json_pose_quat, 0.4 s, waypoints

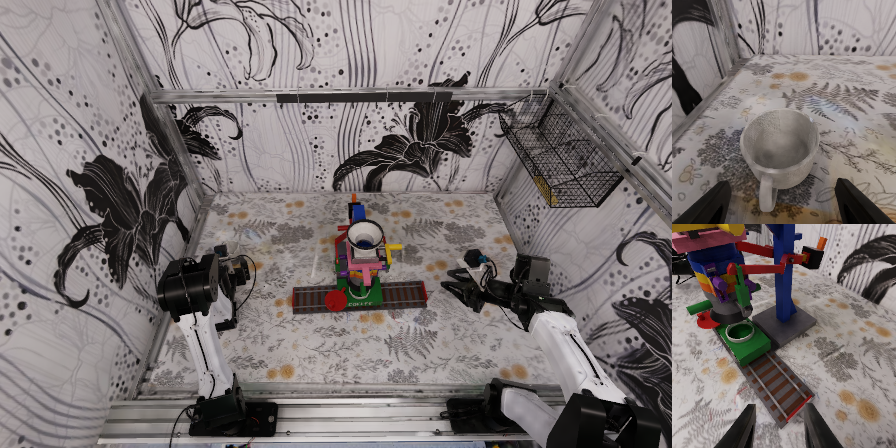R 274 -226 186, 55 72 -43, 79 -61 -1, 36. L 441 401 34, 94 17 -30, 16 -99 -4, 75. Camera -129 58 897, 64 0 -77, -1 -100 -1
{"right": {"position": [0.274, -0.226, 0.186], "rotation": [0.238, -0.759, -0.372, -0.479], "gripper": 0.036}, "left": {"position": [0.441, 0.401, 0.034], "rotation": [0.066, -0.803, -0.053, -0.590], "gripper": 0.075}}

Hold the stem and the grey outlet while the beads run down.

{"right": {"rotation": [0.239, -0.759, -0.371, -0.478]}, "left": {"position": [0.430, 0.400, 0.050], "rotation": [0.066, -0.795, -0.053, -0.600], "gripper": 0.076}}
